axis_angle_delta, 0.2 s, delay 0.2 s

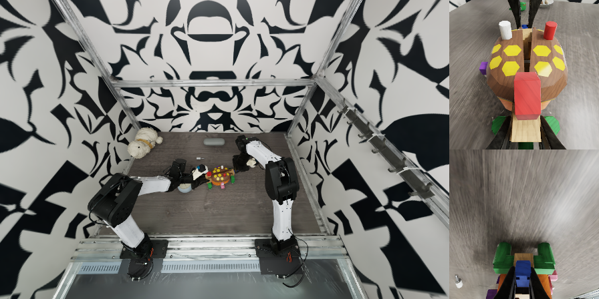R 376 -134 64, -6 26 -96, -96 -26 -1, 13. L 329 38 59, 23 -84 -50, -96 -27 0, 26. Camera -54 -57 801, 63 -1 -78, -1 -100 1

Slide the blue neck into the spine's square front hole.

right position: 0.0 0.1 0.0; rotation: 0.19 -0.43 0.88 0.1; gripper: 3.5
left position: 0.0 0.0 0.0; rotation: -0.10 -0.34 0.94 0.1; gripper: 0.0
